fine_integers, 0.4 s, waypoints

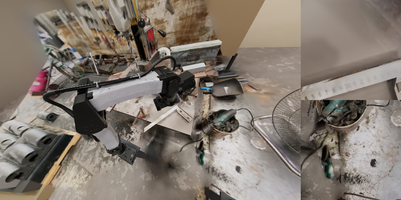R 277 -357 300, 46 -1 -89, 1 -100 1, 92. L 314 117 140, 30 22 -93, 67 -74 4, 85. Camera 53 3 549, 49 41 -77, 42 -88 -21
27676,-35660,30012,30433,197,7384,9180,31398,11667,13960,-27889,-10942,-5502,8497

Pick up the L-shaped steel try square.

27677,-35660,30013,30432,197,7386,9180,33789,477,7478,-25713,-15272,-4892,7938
